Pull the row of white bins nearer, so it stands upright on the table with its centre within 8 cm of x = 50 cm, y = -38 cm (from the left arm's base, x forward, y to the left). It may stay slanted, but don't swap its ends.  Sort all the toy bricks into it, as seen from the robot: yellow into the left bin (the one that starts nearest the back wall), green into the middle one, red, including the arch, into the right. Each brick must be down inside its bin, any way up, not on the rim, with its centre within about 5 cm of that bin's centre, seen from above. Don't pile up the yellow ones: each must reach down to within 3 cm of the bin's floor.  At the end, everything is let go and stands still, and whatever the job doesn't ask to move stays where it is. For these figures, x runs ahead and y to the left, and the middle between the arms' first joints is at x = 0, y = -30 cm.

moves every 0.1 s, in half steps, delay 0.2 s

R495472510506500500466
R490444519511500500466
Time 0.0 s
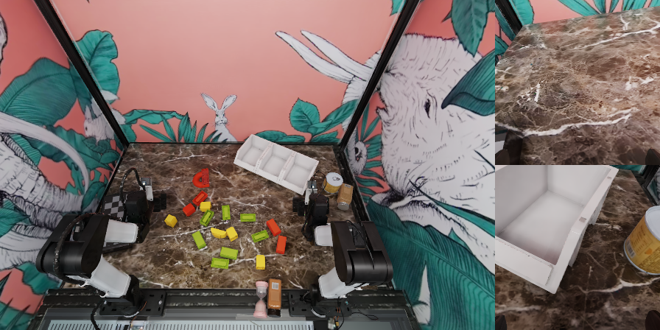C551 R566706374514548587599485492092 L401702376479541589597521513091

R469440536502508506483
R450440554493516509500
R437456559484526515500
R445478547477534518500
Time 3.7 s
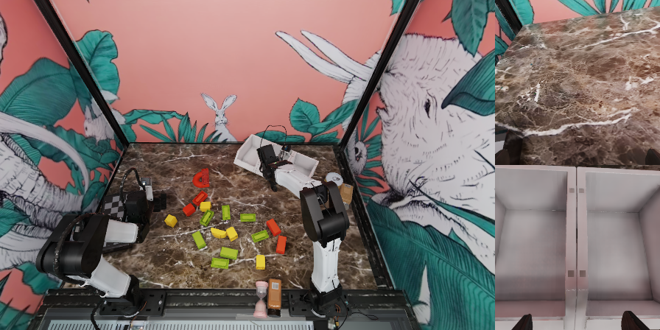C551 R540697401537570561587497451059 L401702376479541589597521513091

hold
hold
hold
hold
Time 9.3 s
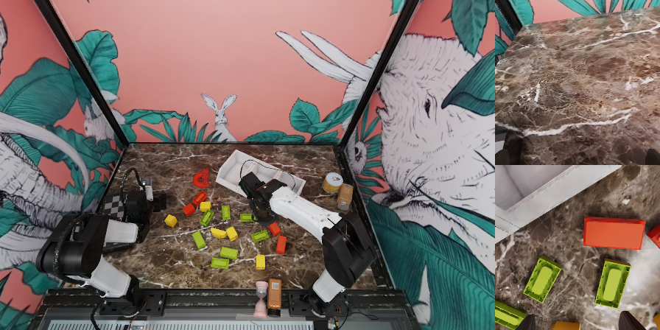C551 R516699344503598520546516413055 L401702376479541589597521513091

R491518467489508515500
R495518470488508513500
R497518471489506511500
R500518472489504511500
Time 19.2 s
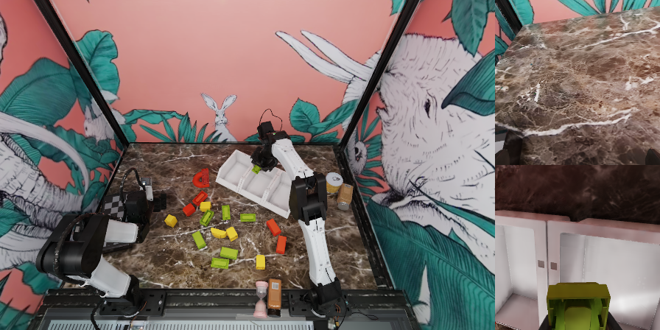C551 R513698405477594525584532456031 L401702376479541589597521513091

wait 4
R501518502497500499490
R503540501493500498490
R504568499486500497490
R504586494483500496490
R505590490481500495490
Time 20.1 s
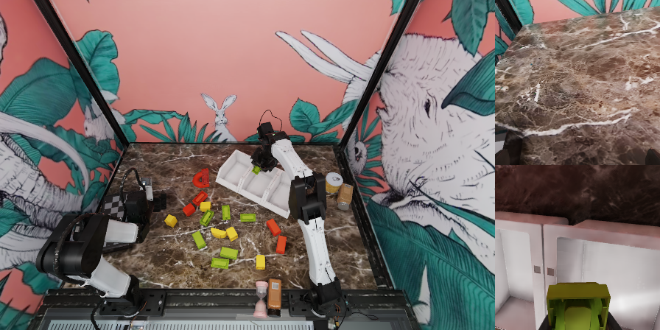C551 R513701406477594523584531455031 L401702376479541589597521513091

R503586486481500495490
R503570486485500495490
R504556488488500496490
R503528490493500498514
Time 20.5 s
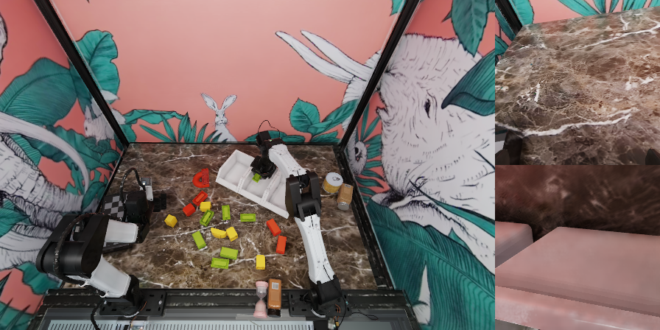C551 R514716404480597514585524452031 L401702376479541589597521513091

R502512493496500500511
R502506495497500499510
R503506492
R503506492
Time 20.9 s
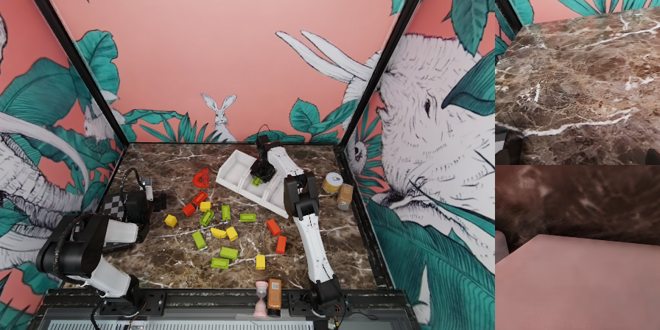C551 R514720404480597511585523452041 L401702376479541589597521513091

R503506492
R502464499504500500500
R500424506514500503500
R499402509519500504500
R498380511524500506500
R490360491520494503500
R481354469515490499500
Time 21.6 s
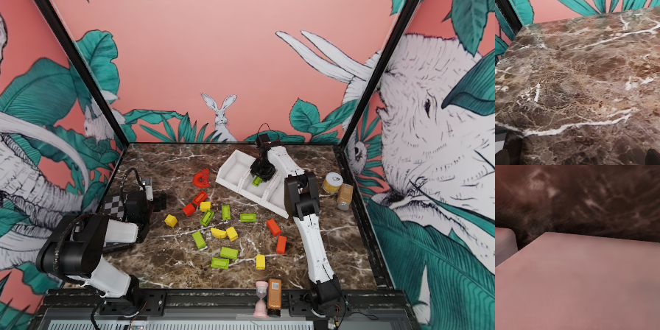C551 R513715405479597515584525453041 L401702376479541589597521513091

R465378443510482492500
R454404426506476487500
R443428408502470484500
R460454423499476487500
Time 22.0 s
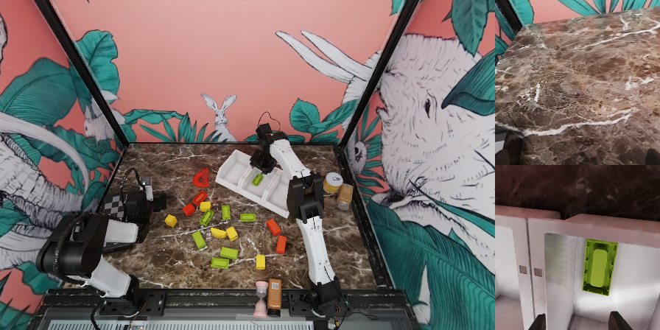C551 R510698402478595520587529460041 L401702376479541589597521513091

R467476427496478484500
R469486426498476484500
R463490420497472482500
R470482432501478485500
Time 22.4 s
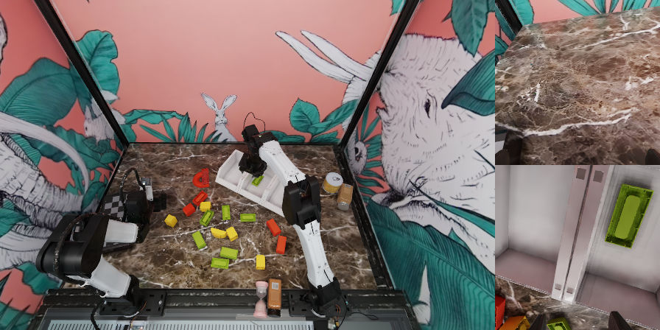C551 R501696393480597517592524471041 L401702376479541589597521513091

R462482435501476487515
R466490434501476485515
R463498426500472483508
R472494438499478487500
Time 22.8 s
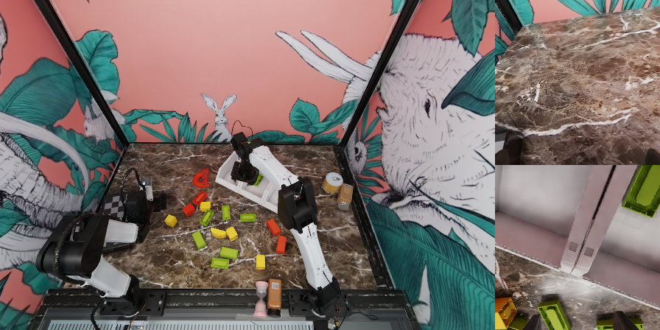C551 R495699384485598512597517482051 L401702376479541589597521513091

R469494437499478487500
R471494441502478489500
R470498439501478487500
R470498439499478487500
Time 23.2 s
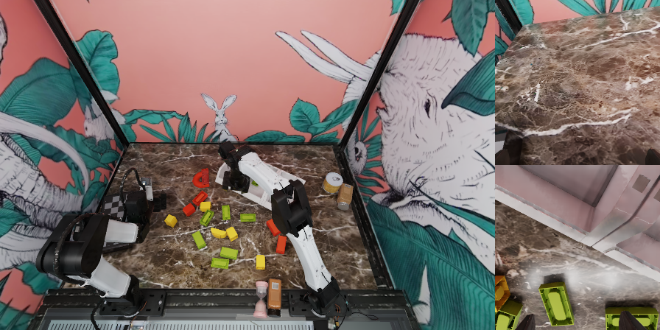C551 R487702375489599508599512494055 L401702376479541589597521513091

R479488457503484492500
R491496465502488493500
R499502470501490491500
R496502474502492493500
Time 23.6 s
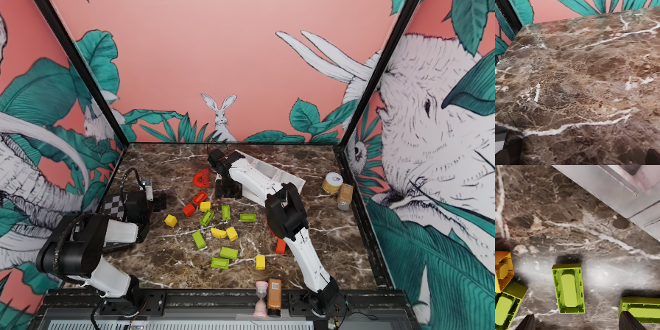C551 R481704368491599506600508505055 L401702376479541589597521513091

R492498475502492495500
R492500473502492495500
R494502474502492493500
R495502476502492493500
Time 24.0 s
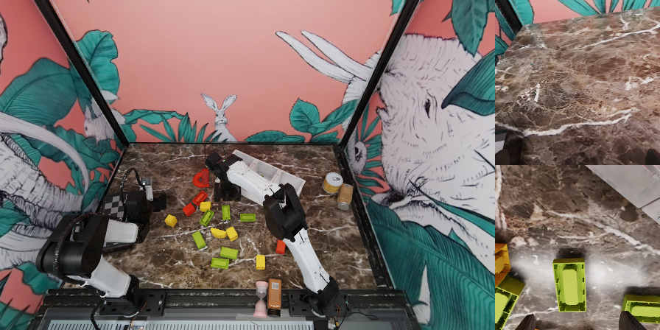C551 R480706366493600505599507508055 L401702376479541589597521513091

R496502478502492495500
R498504479502494495500
R502502482500496494500
R503496486502496495500
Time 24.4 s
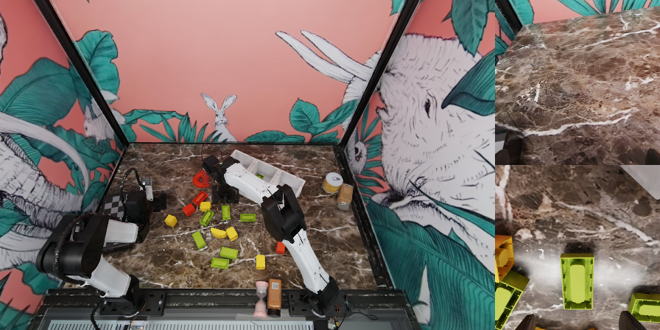C551 R479707364494600505599506511055 L401702376479541589597521513091

R502492489
R502494489
R502494489
R504494488
R504494488
R504494488
R504494488
R504494488
R504494488
R504494488
R504494488
R504494488
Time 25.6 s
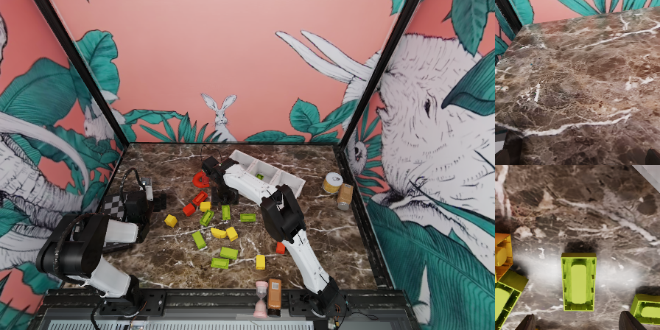C551 R478708363494600505599505512055 L401702376479541589597521513091

R505492492
R505488496
R504486499
R504486499
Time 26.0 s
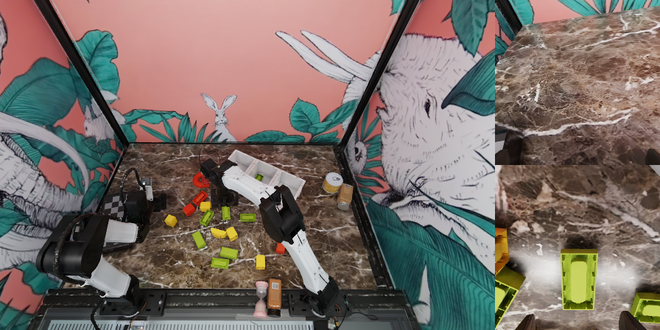C551 R479709362496600505599503513055 L401702376479541589597521513091

R504486499
R504486499
R502486499
R502486499
R502486499
R502486499
R502486499
R499516503497500499500
R497548503494500496500
R497572503491500493500
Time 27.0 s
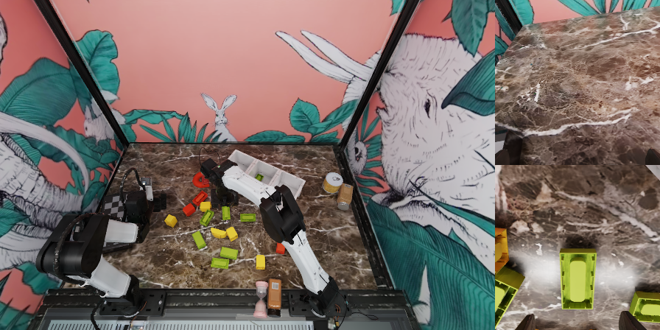C551 R479708362496600505599503513055 L401702376479541589597521513091

R499594503487500490500
R499596503487500490500
R499582503490500491500
R496556506494500496500
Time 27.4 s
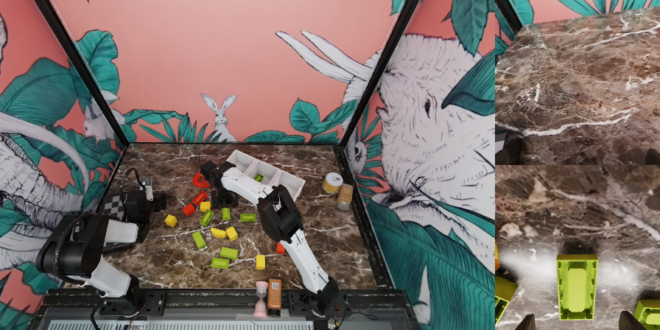C551 R479714362499600503599501513055 L401702376479541589597521513091

R494542507
R494536507497500499460
R496536506497500497460
R497536503495500498464
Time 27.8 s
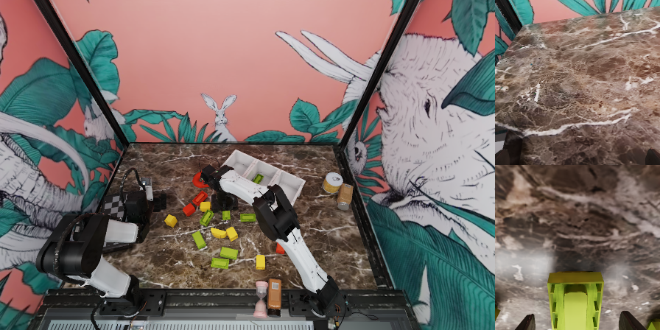C551 R479719361501600501599499514046 L401702376479541589597521513091

R499536503495500498471
R499536503495500498471
R499536503495500498471
R498506507500500500490
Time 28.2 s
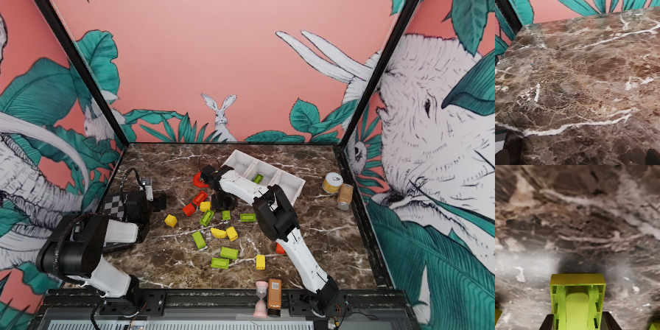C551 R479719362501600501599499514030 L401702376479541589597521513091

R500476511503500503490
R520438524507488502490
R539404539511476502490
R558390550513462499490
R577386560514454497490
R584406562515450494490
R583430554511448489490
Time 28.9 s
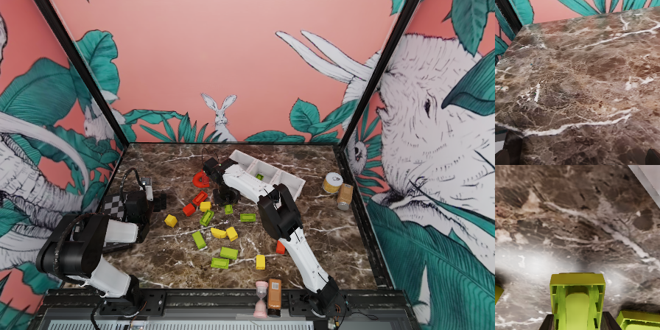C551 R483710366499600505597499526030 L401702376479541589597521513091

R560454533507458491490
R557462536505456492490
R560464543507454491490
R550464541506462493490
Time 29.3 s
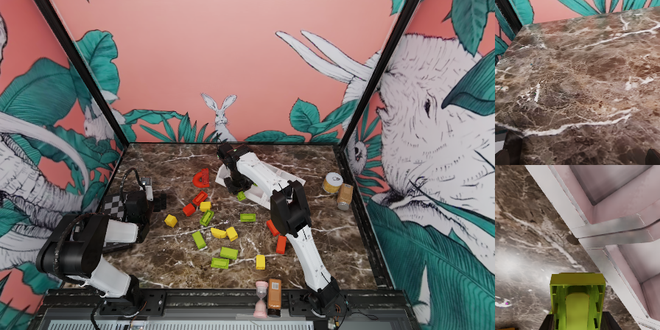C551 R494701375502600509589494546030 L401702376479541589597521513091

R559472548508462493490
R564484550505460492490
R556492540503464492490
R551506543506464493490
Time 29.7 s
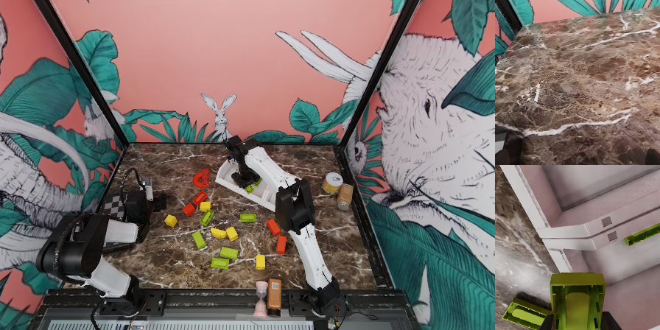C551 R502698381503599513578490562030 L401702376479541589597521513091

R539522541506466493490
R530530538507466495490
R523528536507472497490
R514528531506478498490
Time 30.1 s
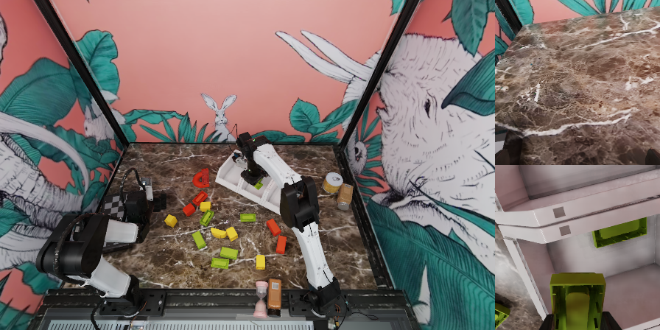C551 R510699386505599514566486574030 L401702376479541589597521513091

R505524524506482500490
R500526517504486500490
R499530513502488499490
R499524513502490499490
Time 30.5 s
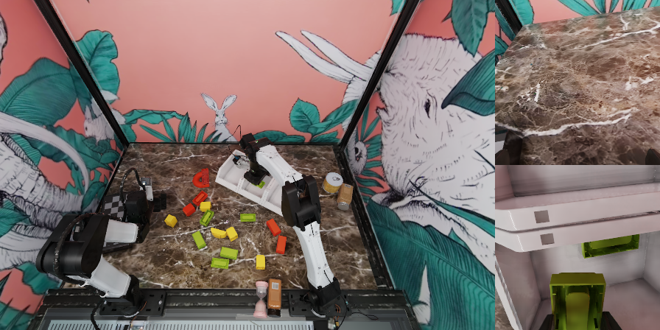C551 R512703389505599517557484581030 L401702376479541589597521513091

R499522513504492500490
R499530509502492499490
R500528506
R497514510
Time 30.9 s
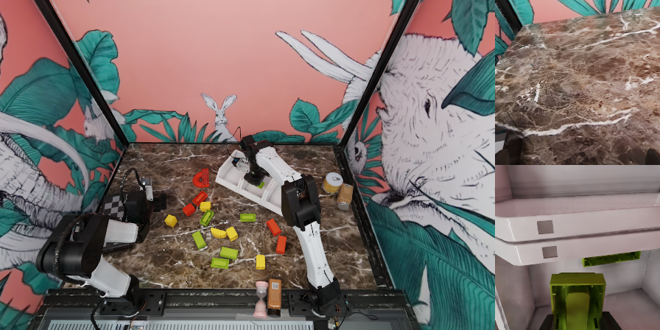C551 R512707390505598517552483584030 L401702376479541589597521513091

R497510510
R500512506
R500512506
R500512506
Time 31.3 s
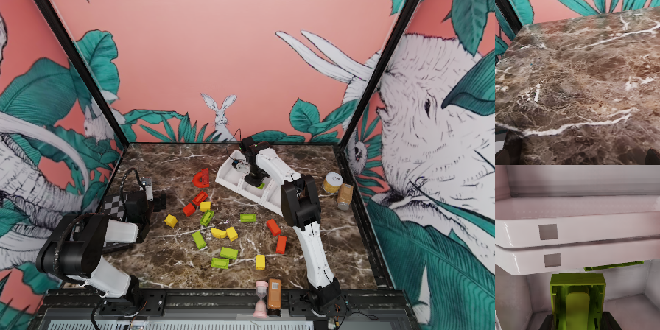C551 R512707391505598518551482584030 L401702376479541589597521513091

R501512504
R501512504
R501512504
R501512504
R501512504
R501512504
R499512503
R500512500
R502512499
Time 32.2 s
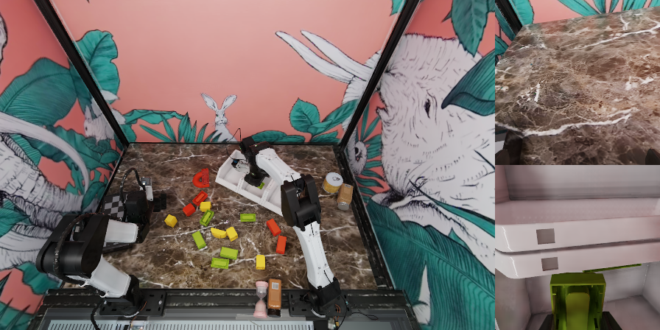C551 R512707391504598519551481584030 L401702376479541589597521513091

R502512499
R502510499
R502510499
R502510499
R502510499
R502510499
R502510499
R502508499
R502506499
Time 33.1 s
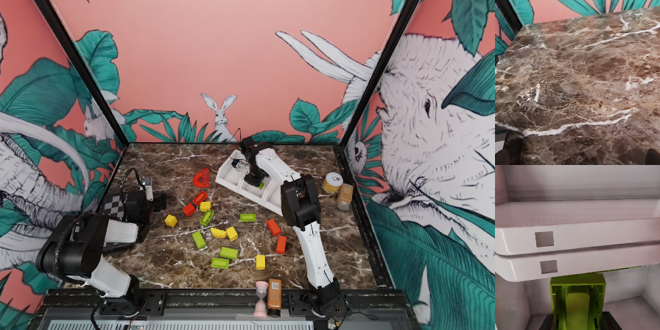C551 R512707391504598519551481584030 L401702376479541589597521513091

hold
hold
R497524499495498498490
R492544497492496497490
R491556493490496495490
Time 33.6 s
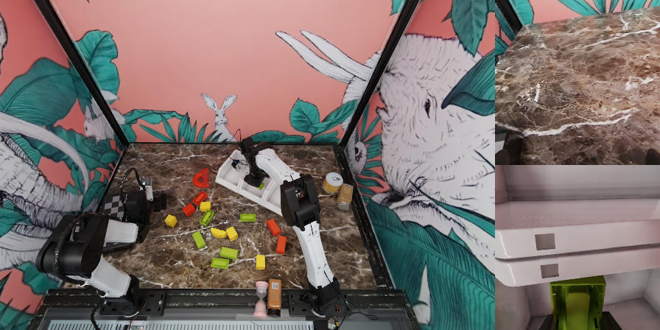C551 R512708391505598519550482584030 L401702376479541589597521513091

R488552492490496495490
R489536494492496497490
R490524495495496498490
R490512495497496499514
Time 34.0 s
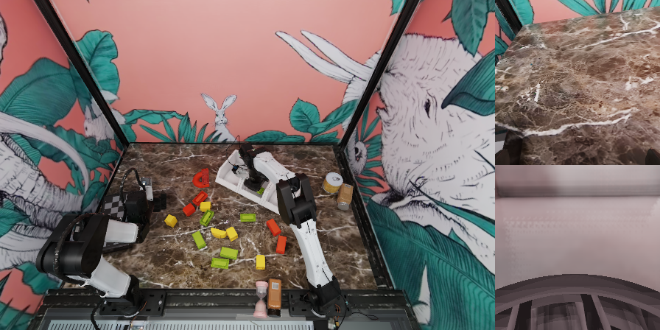C551 R512718390507599513550486586030 L401702376479541589597521513091

R493510492497496499512
R493510492497498497510
R493506492
R493506492
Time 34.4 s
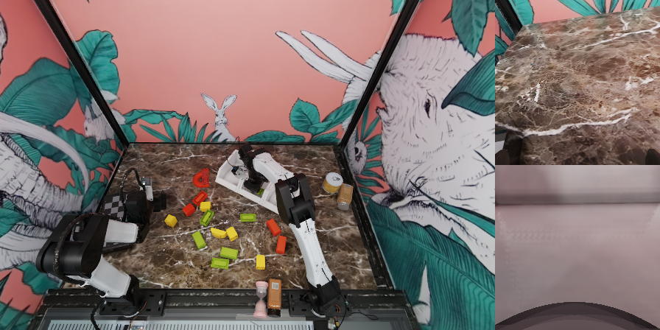C551 R512719390507599512549486586041 L401702376479541589597521513091

R493506492
R493470498503498503515
R492432507511498506515
R496410512516500509508
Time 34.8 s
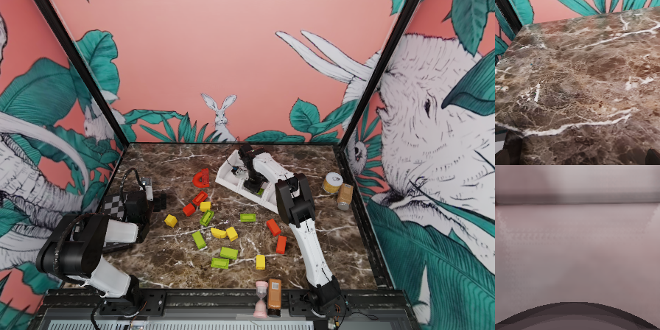C551 R512719390507599512549486586045 L401702376479541589597521513091

R498388518523502510500
R507350508527504513500
R516326496525508516500
R515360488518506514500
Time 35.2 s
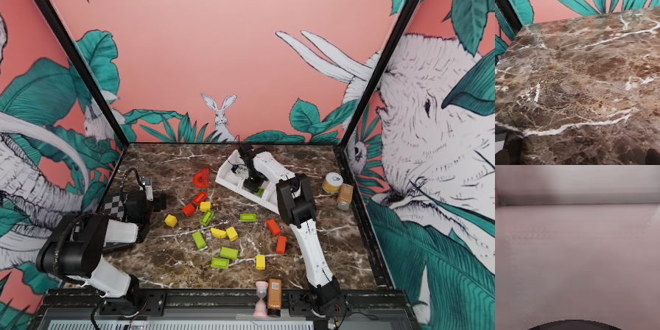C551 R511714391506599516549484585056 L401702376479541589597521513091

R524398463511514513500
R533434440508520514500
R536446422505524518500
R522442451509520518500
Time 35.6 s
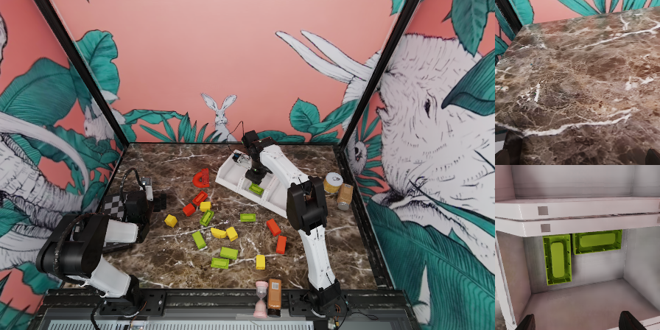C551 R514697388502597524552479583056 L401702376479541589597521513091

R513442461515524522500
R514460454516526524500
R522478429509530524500
R515472449511526524500
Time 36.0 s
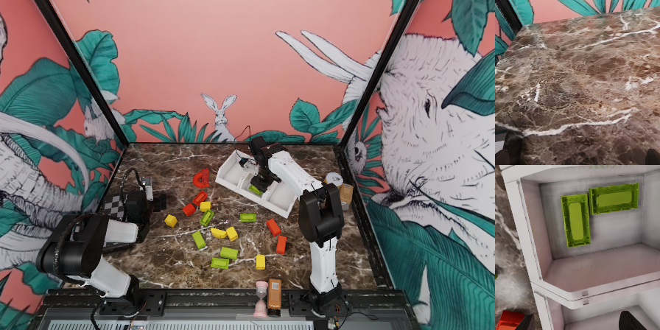C551 R519694377500597523560482578056 L401702376479541589597521513091

R510472460516526524500
R511480455515528527500
R516492436512530525500
R511484455511526524500
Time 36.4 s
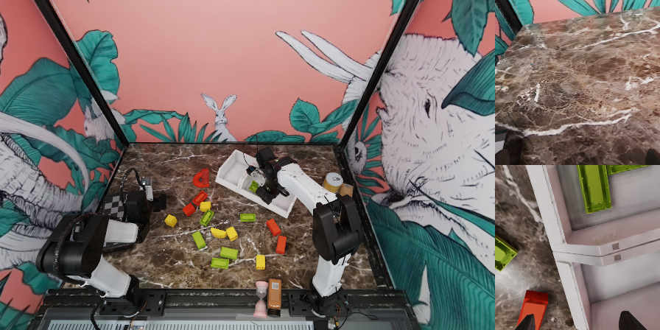C551 R524696364497597523571486569056 L401702376479541589597521513091

R506488461513526523500
R505496462513526523500
R509506451509526522500
R505502457509522522500
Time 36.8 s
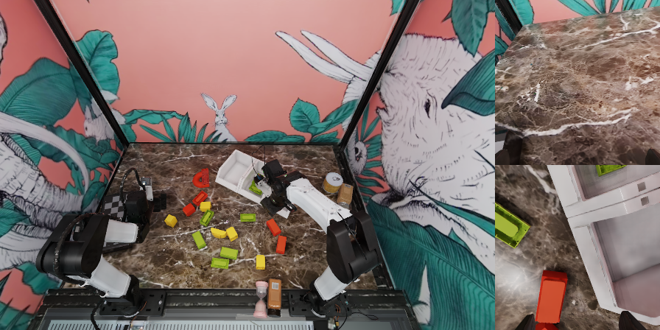C551 R527698355494597524578490562056 L401702376479541589597521513091

R495488482512516519500
R493492494510514515500
R493498498507512512500
R495506493504510511500
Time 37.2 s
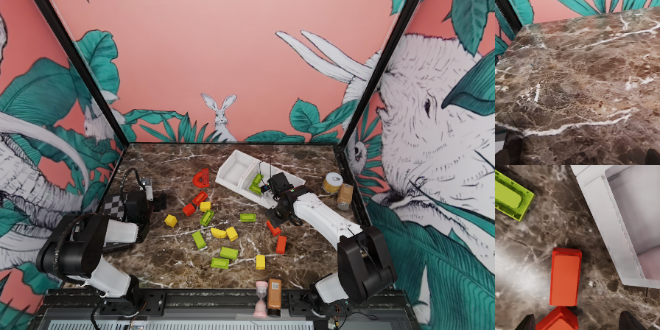C551 R529701346491597524583494555056 L401702376479541589597521513091

R495504493504508511500
R495498498506508510500
R494494500508506510500
R494492500508506510500
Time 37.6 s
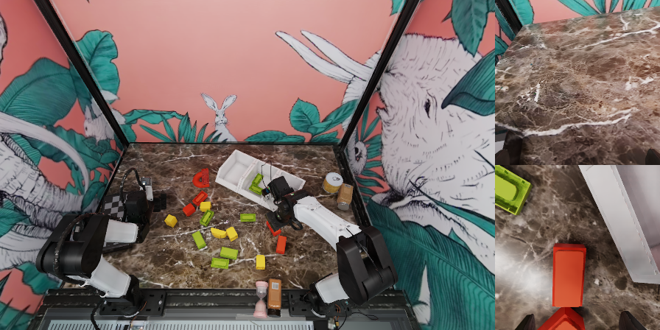C551 R530705344491597523585496552056 L401702376479541589597521513091

R496494500507506508500
R494492500505506509500
R493488503507506508500
R491486505508504510500
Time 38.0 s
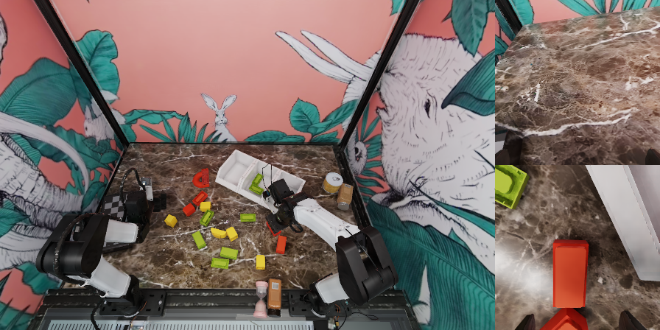C551 R530707343491597522586496551056 L401702376479541589597521513091

R493484505507504508500
R493484505507504508500
R493482505507502508500
R493482505507502508500
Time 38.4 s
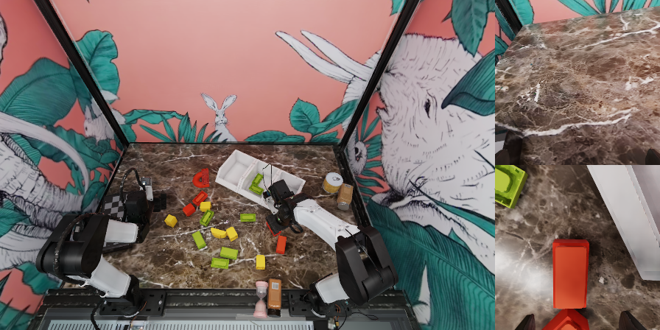C551 R530708343491597522587497550056 L401702376479541589597521513091

R493482505507502508500
R491482505507502508500
R493482505507502508500
R493484505507502508500
R495488504507502506500
R495490504504502505500
R495490504504502505500
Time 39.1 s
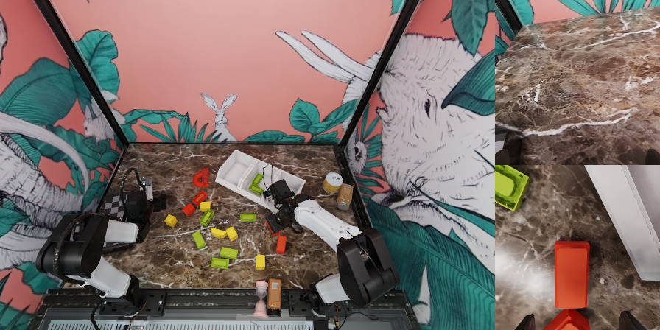C551 R530707343490597523587497550056 L401702376479541589597521513091

R495490504504502505500
R495490504504502505500
R495488504504502505500
R495490504504502505500
R497490503506502504500
R497490503506502504500
R497490503504502505500
R497492503
R497492503
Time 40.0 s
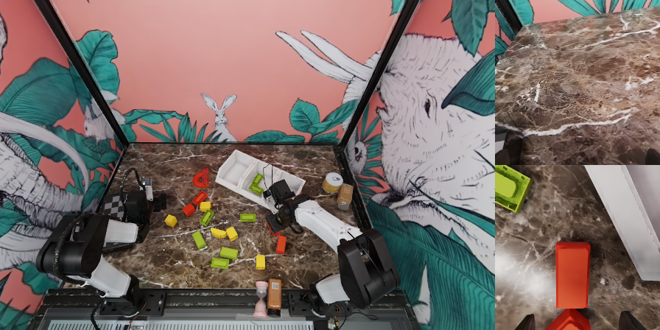C551 R530706343489597524587497549056 L401702376479541589597521513091

R497492503
R497492503
R500492504
R491520510498502501500
R483546517495500498500
R481566518490500495500
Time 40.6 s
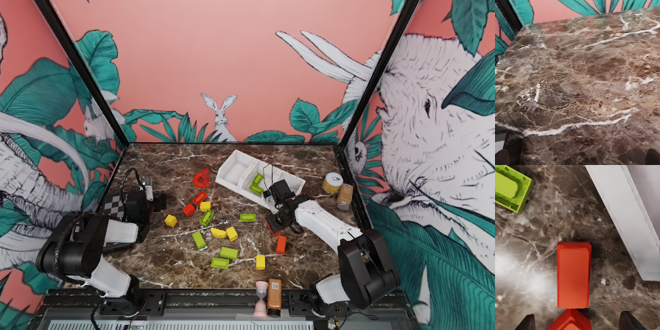C551 R530706343489597524587498549056 L401702376479541589597521513091

R483572517489500494500
R485554517494500496500
R485540517497500499500
R489520515502500499460
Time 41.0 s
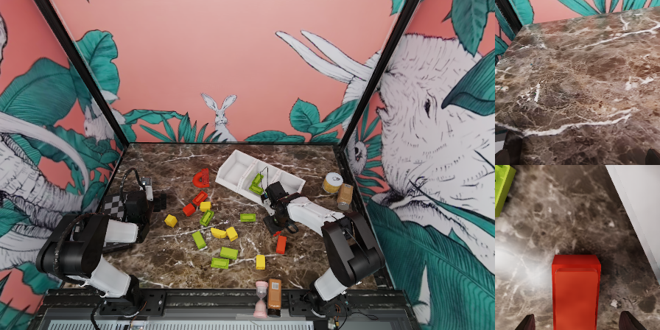C551 R529717344493598516587499549056 L401702376479541589597521513091

R490508513503500501460
R491500510503500501464
R492500507503500501471
R494500507502500499471
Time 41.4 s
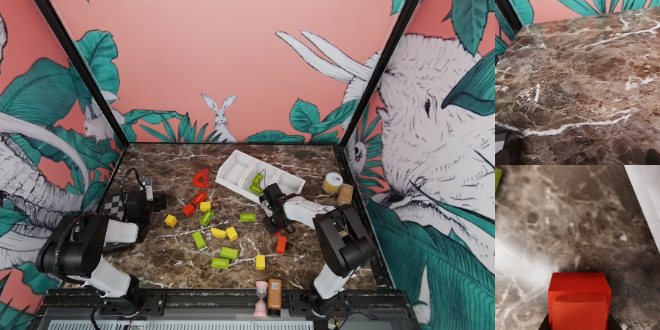C551 R528721345493599515587499549031 L401702376479541589597521513091

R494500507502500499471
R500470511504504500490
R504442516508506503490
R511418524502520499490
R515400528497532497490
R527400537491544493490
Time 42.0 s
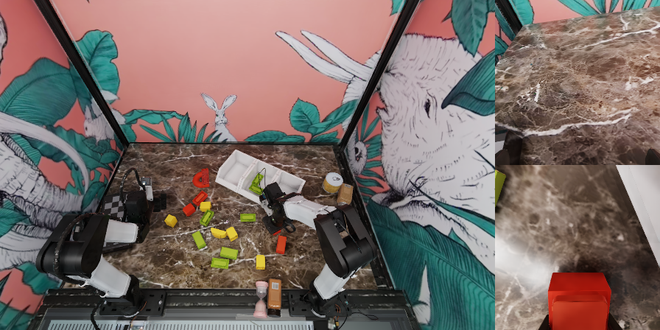C551 R528718346493599515588499548031 L401702376479541589597521513091

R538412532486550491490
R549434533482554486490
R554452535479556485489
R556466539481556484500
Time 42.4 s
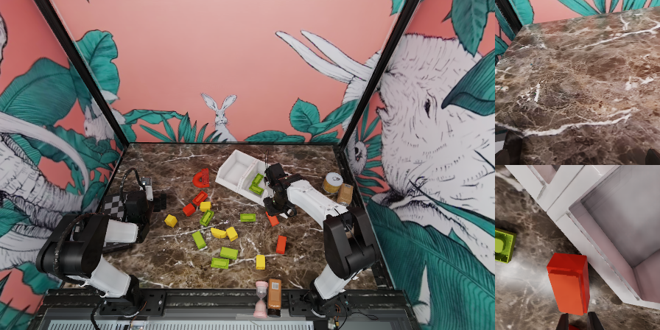C551 R529702356494598518595500531006 L401702376479541589597521513091

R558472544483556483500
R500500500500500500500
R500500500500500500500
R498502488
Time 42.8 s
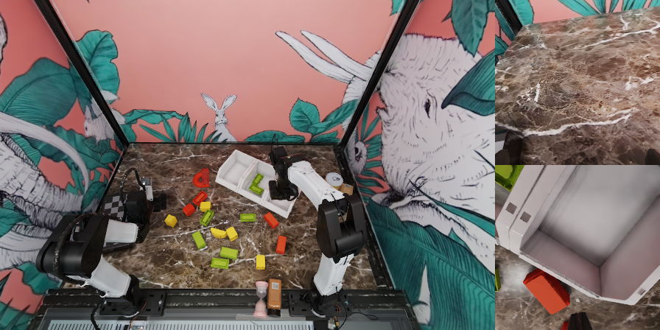C551 R535696365502599513600497506000 L401702376479541589597521513091

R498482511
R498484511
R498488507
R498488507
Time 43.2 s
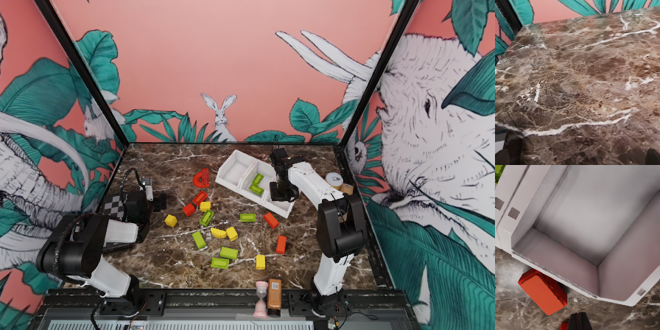C551 R535697363503599512600497507000 L401702376479541589597521513091

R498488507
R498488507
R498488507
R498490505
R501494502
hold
